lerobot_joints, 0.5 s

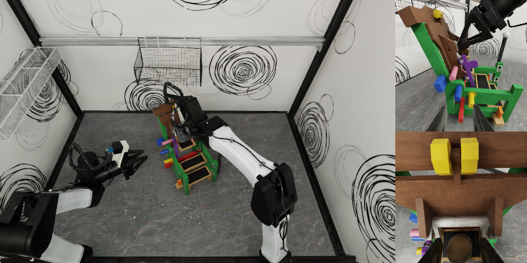R joints 35 110 103 -39 6 6, 439 -10 234, 63 32 -71, 45 -89 -1, 44. L joints -6 88 27 55 51 4, 346 144 190, 55 -83 -5, -83 -55 1, 33. Camera -125 -53 897, 64 -1 -77, -1 -100 1
{"right_j1.pos": 34.8, "right_j2.pos": 109.9, "right_j3.pos": 102.9, "right_j4.pos": -38.8, "right_j5.pos": 5.7, "right_j6.pos": 6.1, "right_grip.pos": 46, "left_j1.pos": -5.6, "left_j2.pos": 87.8, "left_j3.pos": 26.8, "left_j4.pos": 54.9, "left_j5.pos": 51.0, "left_j6.pos": 4.1, "left_grip.pos": 35}

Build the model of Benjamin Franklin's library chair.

{"right_j1.pos": 35.2, "right_j2.pos": 104.2, "right_j3.pos": 102.0, "right_j4.pos": -44.3, "right_j5.pos": 5.8, "right_j6.pos": 6.2, "right_grip.pos": 47, "left_j1.pos": -5.6, "left_j2.pos": 87.8, "left_j3.pos": 26.8, "left_j4.pos": 54.9, "left_j5.pos": 51.0, "left_j6.pos": 4.1, "left_grip.pos": 36}
